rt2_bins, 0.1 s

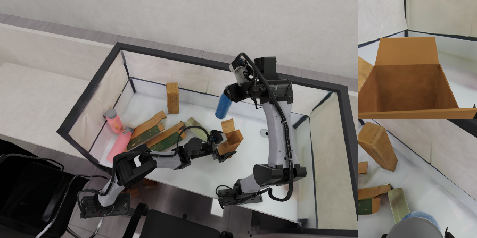R 354 -262 371, 61 32 -73, 39 -92 -8, 44. L 210 -270 173, 19 -98 0, -98 -19 -1, 92. Camera -118 -24 982, 50 -3 -86, -7 -100 -1

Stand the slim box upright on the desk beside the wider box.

0 128 128 128 128 128 128 163 128 128 128 128 128 128 0
